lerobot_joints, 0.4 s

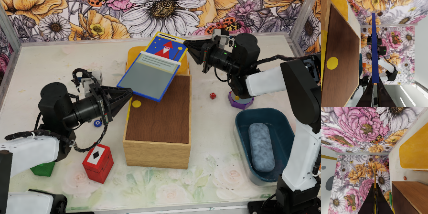R joints 15 105 52 55 -37 91, 452 -79 225, 62 79 1, 1 1 -100, 3. L joints -15 68 19 48 50 -89, 266 99 228, 42 -91 0, -1 -1 100, 7. Camera -240 47 813, 61 -4 -79, -6 -100 0
{"right_j1.pos": 14.7, "right_j2.pos": 105.1, "right_j3.pos": 52.3, "right_j4.pos": 54.6, "right_j5.pos": -37.0, "right_j6.pos": 91.0, "right_grip.pos": 3, "left_j1.pos": -15.3, "left_j2.pos": 67.9, "left_j3.pos": 19.2, "left_j4.pos": 48.3, "left_j5.pos": 49.8, "left_j6.pos": -88.7, "left_grip.pos": 8}

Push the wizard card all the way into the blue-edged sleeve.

{"right_j1.pos": 17.0, "right_j2.pos": 102.1, "right_j3.pos": 48.0, "right_j4.pos": 55.1, "right_j5.pos": -34.4, "right_j6.pos": 91.0, "right_grip.pos": 0, "left_j1.pos": -15.4, "left_j2.pos": 67.6, "left_j3.pos": 18.9, "left_j4.pos": 47.9, "left_j5.pos": 49.1, "left_j6.pos": -89.1, "left_grip.pos": 0}
